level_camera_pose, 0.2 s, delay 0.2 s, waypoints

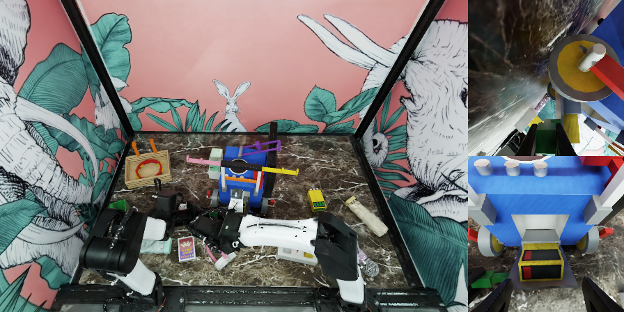R 20 764 372, 18 61 77, 98 -5 -19, 71. L -82 834 403, 83 43 36, 9 -74 66, 18. Camera 888, 0 77 63, 100 -1 0
R505691343518561577598495481071 L480709351583543536509426566018

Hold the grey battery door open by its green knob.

R504693347511563577599500485072 L479709351583543537509426567005
